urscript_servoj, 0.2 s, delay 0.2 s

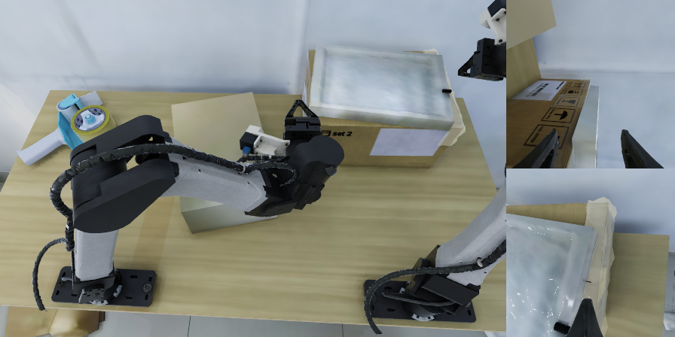R joints -24 105 99 -61 -27 -21, 422 -413 219, 52 27 -81, 12 -96 -24, 0. L joints -68 115 67 32 -69 -105, 318 -69 187, 99 3 -10, 10 0 100, 60. Camera -126 -10 710, 52 4 -86, 5 -100 -2
servoj([-0.4142, 1.8269, 1.7354, -1.0579, -0.4737, -0.3622]) # right
rq_move(255) # right
servoj([-1.1903, 2.0149, 1.1646, 0.5666, -1.2085, -1.8338]) # left
rq_move(91) # left

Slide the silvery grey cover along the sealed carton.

servoj([-0.4151, 1.8283, 1.7354, -1.0579, -0.4785, -0.3652]) # right
servoj([-1.1876, 2.0159, 1.1660, 0.5512, -1.2078, -1.8363]) # left
rq_move(90) # left
